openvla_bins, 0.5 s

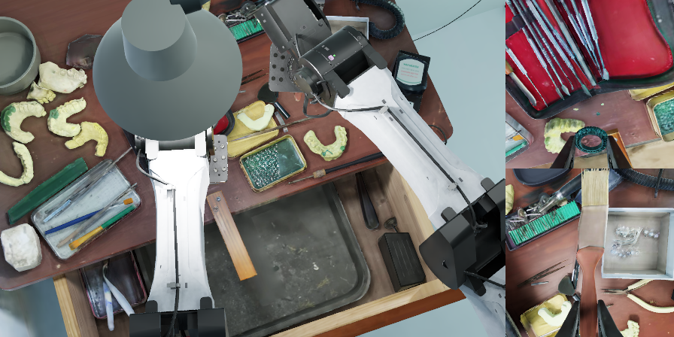R 69 -148 1039, -6 -15 99, 100 3 7, 19. L -85 -1 1042, 0 14 99, 100 -1 0, 31. Camera 1065, 0 -25 -97

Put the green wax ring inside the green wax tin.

168 148 109 126 131 97 41 140 127 121 129 125 108 76
